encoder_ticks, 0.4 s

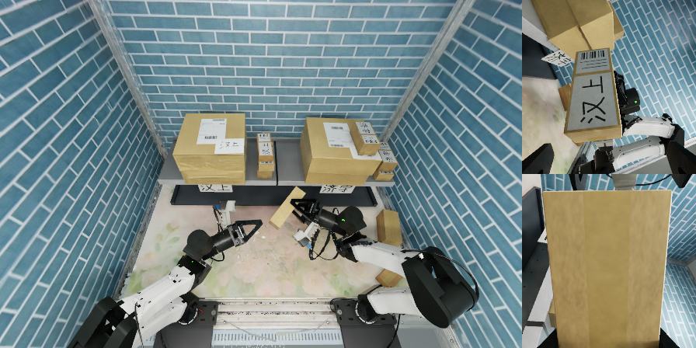R joints 25 79 26 64 -42 -100, 281 -50 260, 38 91 14, -32 -1 95, 62. L joints -31 55 13 53 34 -72, 210 68 257, 41 -90 14, -41 -4 91, 93. Camera -103 70 881, 64 -2 -77, -1 -100 2
2334,2944,2340,2779,1573,905,62,1698,2675,2191,2647,2436,1230,93

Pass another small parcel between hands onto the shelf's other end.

2337,2937,2369,2794,1569,885,21,1698,2675,2190,2647,2436,1230,94
